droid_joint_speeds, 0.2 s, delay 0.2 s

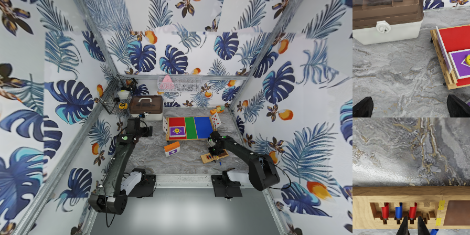R joints 18 75 40 -53 0 2, 184 -245 52, 2 1 -100, 28 -96 0, 13. L joints -5 55 62 -49 1 0, 285 278 270, 73 -7 -68, -10 -100 0, 89. Camera -122 62 899, 63 0 -78, 0 -100 1

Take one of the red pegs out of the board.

[0.01, 0.01, 0.01, 0.00, 0.00, 0.01, 0.86, 0.00, 0.00, 0.00, 0.00, 0.00, 0.00, 0.02]
